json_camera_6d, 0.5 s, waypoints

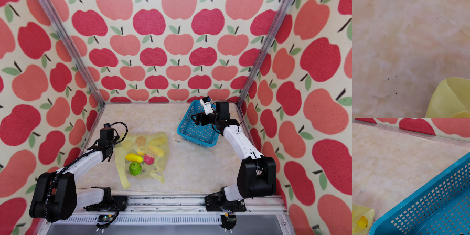R 127 -12 835, -55 -17 82, 83 -24 50, 81. L -387 141 892, -23 -7 97, 95 -22 21, 43. Camera 879, -1 -64 -77
{"right": {"position": [0.127, -0.012, 0.835], "rotation": [-0.110, -0.955, -0.275, 0.830, -0.241, 0.502], "gripper": 0.081}, "left": {"position": [-0.387, 0.141, 0.892], "rotation": [-0.203, -0.972, -0.120, 0.952, -0.224, 0.206], "gripper": 0.043}}

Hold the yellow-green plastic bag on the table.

{"right": {"position": [0.083, 0.006, 0.838], "rotation": [-0.461, -0.846, -0.267, 0.572, -0.514, 0.640], "gripper": 0.080}, "left": {"position": [-0.369, 0.184, 0.853], "rotation": [-0.398, -0.874, 0.280, 0.904, -0.321, 0.284], "gripper": 0.042}}
